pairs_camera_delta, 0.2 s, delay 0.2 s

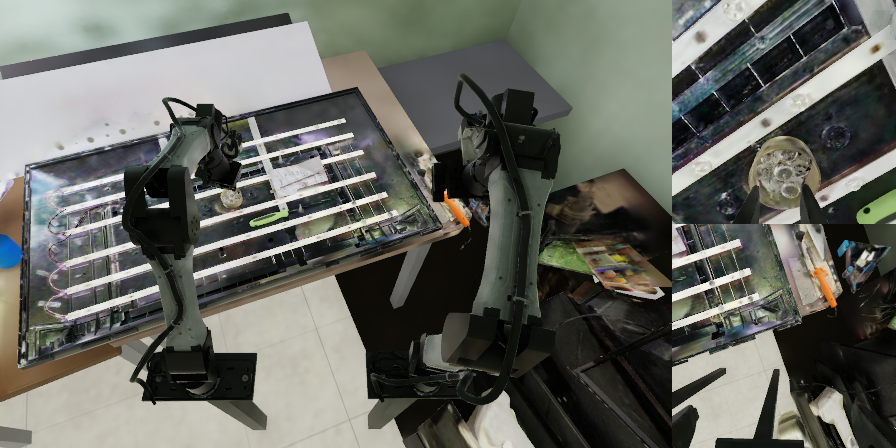R 231 -63 738, -2 12 99, 100 -2 3, 92. L -279 -98 1029, 4 36 93, 96 23 -13, 23. Camera 881, 2 -53 -85

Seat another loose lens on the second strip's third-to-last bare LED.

R: position x=+0 y=+0 z=+0 | L: position x=+1 y=+5 z=+5 rotation rx=-1.0 ry=-0.6 rz=-0.7 grip=-1
